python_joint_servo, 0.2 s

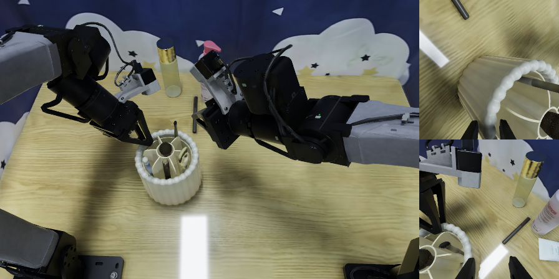R joints 55 87 57 -1 3 3, 268 60 176, 53 66 -53, 77 -64 -2, 36. L joints -9 87 63 -65 34 23, 240 183 117, -8 -54 -84, -50 -70 50, 24. Camera -73 36 616, 53 2 -85, 3 -100 -1
right.servo_j([0.959, 1.526, 0.996, -0.017, 0.060, 0.045])
right.gripper.move(0.036)
left.servo_j([-0.155, 1.522, 1.100, -1.137, 0.592, 0.405])
left.gripper.move(0.024)

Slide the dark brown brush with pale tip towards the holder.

right.servo_j([0.921, 1.672, 1.176, -0.221, 0.086, 0.098])
left.gripper.move(0.020)
